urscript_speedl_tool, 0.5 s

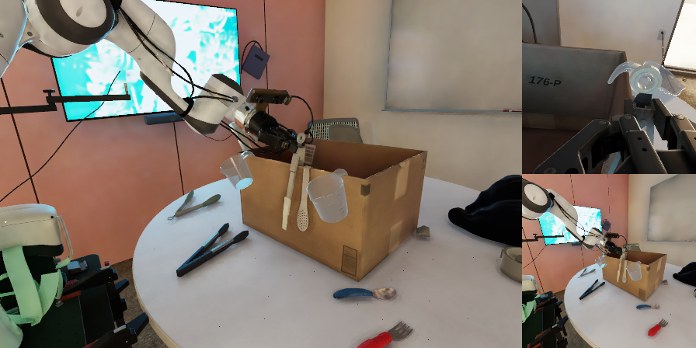R 86 150 717, 61 35 -71, -74 -8 -67, 23. Camera 460, -1 29 96, 100 5 0

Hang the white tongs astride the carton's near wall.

speedl(in_tool([-0.016, -0.001, 0.004, -0.01, 0.00, -0.01]), a=5)
rq_move(98)
